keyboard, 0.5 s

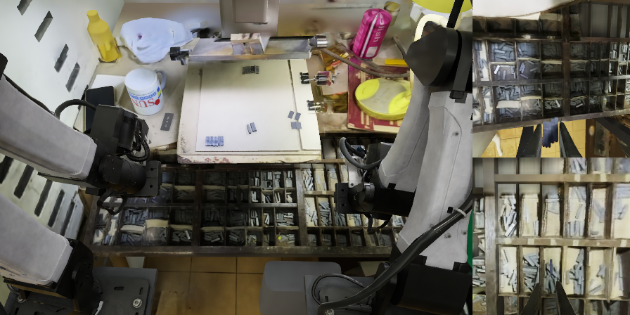R 247 716 358, -4 89 45, 100 4 1, 13. L -186 604 338, 16 91 38, 99 -15 -6, 15. Camera 556, -1 83 55, 100 2 0

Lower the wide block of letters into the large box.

R> x1 L> d9 f56 s2 i1 e1 l3 x3
